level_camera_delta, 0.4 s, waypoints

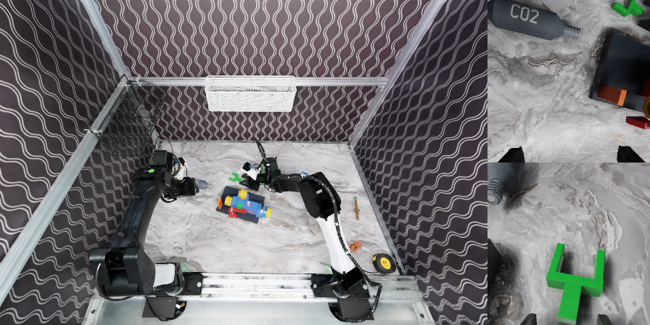R -8 872 570, -85 46 27, 30 -1 95, 39. L -221 702 406, 24 91 34, 97 -26 0, 64. Camera 890, 0 79 62, 100 0 0

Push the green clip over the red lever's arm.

R487508506499503500499 L500500500500500500501
